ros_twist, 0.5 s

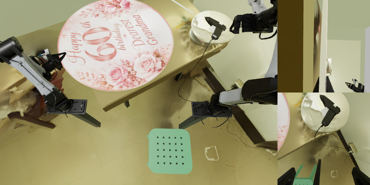R 275 -442 314, 48 0 -88, 3 -100 2, 95. L 326 469 29, 79 -60 -9, 7 -7 100, 7. Camera -224 -14 839, 35 2 -94, 2 -100 -1

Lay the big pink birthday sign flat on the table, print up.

right_twist: {linear: {x: 0.000, y: 0.000, z: 0.000}, angular: {x: 0.00, y: 0.00, z: 0.00}}
right_gripper: {position: 0.095}
left_twist: {linear: {x: 0.000, y: -0.001, z: -0.009}, angular: {x: 0.02, y: -0.01, z: 0.00}}
left_gripper: {position: 0.044}
